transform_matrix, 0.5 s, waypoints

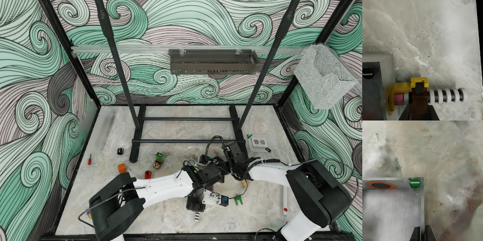R 285 -46 44, 15 69 -71, 98 -22 0, 4. L 147 -9 57, -8 -19 -98, -98 21 4, 15. Camera -52 74 844, 63 -1 -78, -1 -100 1
right matrix: 0.155 0.976 0.153 0.285 0.694 -0.218 0.687 -0.046 0.703 0.000 -0.711 0.044; gripper: 0.004
left matrix: -0.201 -0.977 -0.077 0.147 -0.959 0.212 -0.190 -0.009 0.202 0.036 -0.979 0.057; gripper: 0.015

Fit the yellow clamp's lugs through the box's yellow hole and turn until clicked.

right gripper: 0.000
left matrix: -0.204 -0.979 0.011 0.151 -0.978 0.204 0.044 -0.015 -0.045 -0.001 -0.999 0.060; gripper: 0.000
